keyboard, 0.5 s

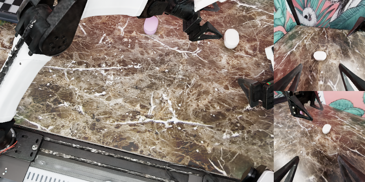R 306 617 325, -35 56 75, 91 1 42, 92. L 218 610 491, 89 44 -6, -6 -2 -100, 92. Camera 700, 0 91 42, 100 0 0

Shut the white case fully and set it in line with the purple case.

esc
